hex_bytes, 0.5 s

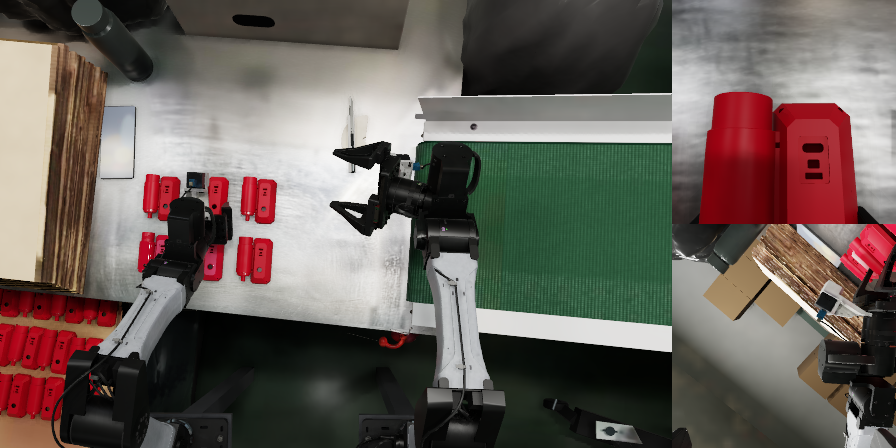R -5 838 175, -93 24 29, -7 66 -75, 94. L -273 1064 168, -1 79 61, 100 5 -5, 70. Camera 1083, -1 99 12, 100 1 0

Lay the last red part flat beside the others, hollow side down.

80380680180080080000B8067FA801809808804166
